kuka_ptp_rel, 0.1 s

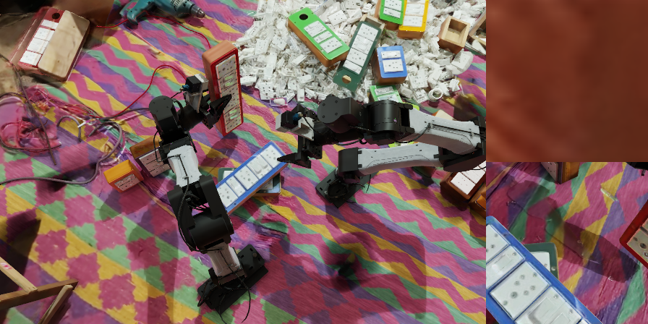R joints 45 38 55 -55 0 -1, 155 -72 258, 55 56 -62, 71 -70 1, 94. L joints -17 107 63 31 72 3, 371 -53 217, 1 -100 -7, -99 -2 16, 44. Camera -26 212 1073, 24 -20 -95, -65 -76 0

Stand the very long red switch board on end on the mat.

R: GRIP(94.6)
L: PTP_REL {A1 -0.60, A2 1.40, A3 0.08, A4 2.27, A5 0.34, A6 -0.35}
L: GRIP(0.0)
